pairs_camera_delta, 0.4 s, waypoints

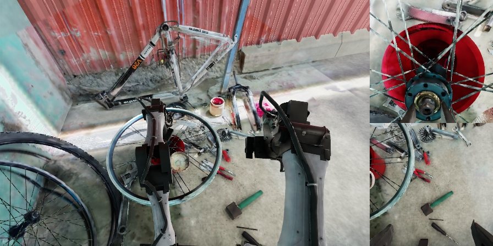R 255 93 590, 4 24 97, 100 3 -5, 92. L -106 83 890, 5 50 86, 92 31 -23, 27. Camera 924, -3 -68 -73

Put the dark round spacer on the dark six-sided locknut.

R: position x=+0 y=+0 z=+0 rotation rx=+0.1 ry=+0.0 rz=+0.0 | L: position x=+1 y=-22 z=-24 rotation rx=+2.5 ry=+1.0 rz=+1.6 grip=-1
